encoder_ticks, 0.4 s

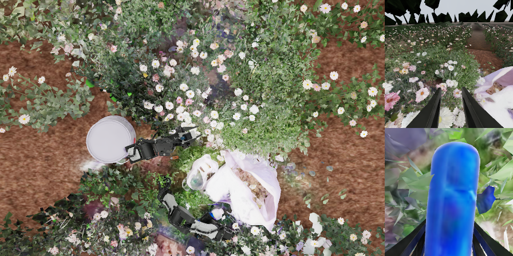R joints -28 109 77 -68 8 111, 257 -326 63, -21 -5 -98, -65 76 11, 65. L joints 19 65 130 -77 -1 0, 185 228 564, 92 34 -21, 35 -94 -1, 36. Camera 126 266 2015, 2 -2 -100, 100 0 2
1725,3283,2927,1271,2139,3313,65,2270,2793,3533,1174,2039,2048,36

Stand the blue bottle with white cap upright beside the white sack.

1554,3058,2813,1305,1794,3142,53,2270,2793,3533,1175,2039,2048,36
